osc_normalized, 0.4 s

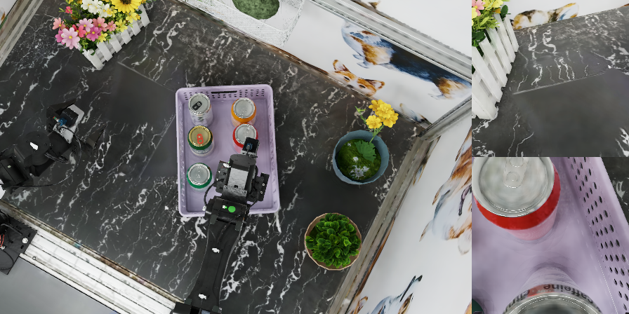R 414 -209 125, 51 12 -85, 22 -98 0, 80. L 353 199 146, 92 -14 -37, -19 -98 -10, 93. Camera 216 -291 1483, 16 9 -98, 47 -88 0

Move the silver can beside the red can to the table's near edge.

[-0.002, 0.002, 0.002, 0.001, -0.004, 0.000, -0.75, 0.000, 0.000, 0.000, 0.000, 0.000, 0.000, -1.00]
